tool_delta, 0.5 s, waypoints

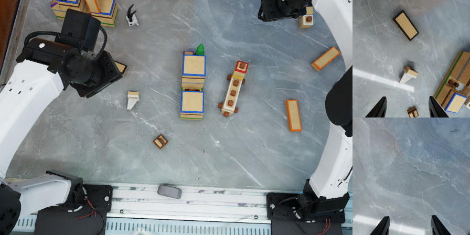R 265 652 525, -10 91 39, 98 4 17, 49. L -163 651 320, 19 93 30, 86 -30 41, 53. Camera 792, 1 95 32, 100 -1 0

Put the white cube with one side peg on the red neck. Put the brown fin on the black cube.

R483661552489511512501 L348532549529457468499
